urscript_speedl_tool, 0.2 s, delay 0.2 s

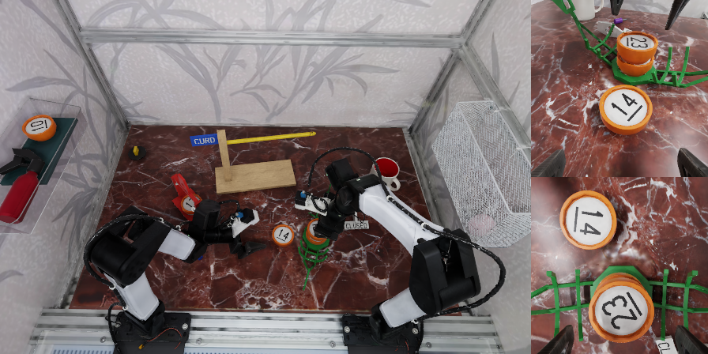R 169 838 416, -29 95 11, 33 -1 94, 83. L -16 881 403, 90 39 20, 23 -4 -97, 87. Camera 945, 1 82 57, 100 -1 0

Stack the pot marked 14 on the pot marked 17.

speedl(in_tool([0.002, -0.004, -0.002, 0.00, 0.00, 0.00]), a=5) # right
rq_move(33) # right
speedl(in_tool([0.007, -0.003, 0.027, -0.13, 0.03, 0.09]), a=5) # left
rq_move(19) # left
